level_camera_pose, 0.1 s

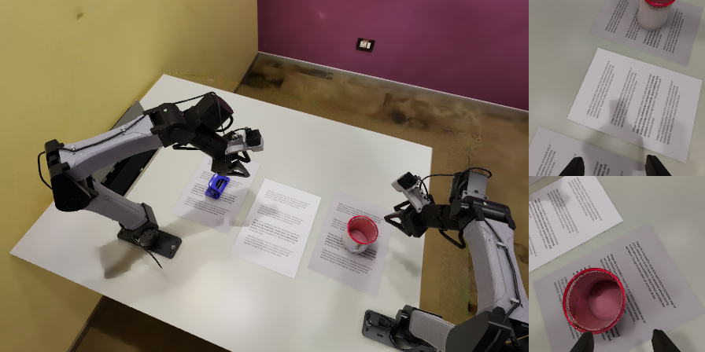R 350 728 356, -49 76 43, 75 11 65, 45. L -46 665 464, 65 76 -2, -3 0 -100, 46. Camera 916, 0 84 55, 100 -1 0
R588682339451576543575511565045 L488666366565576498497500400046

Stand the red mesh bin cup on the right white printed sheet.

R587679338451576543575512565046
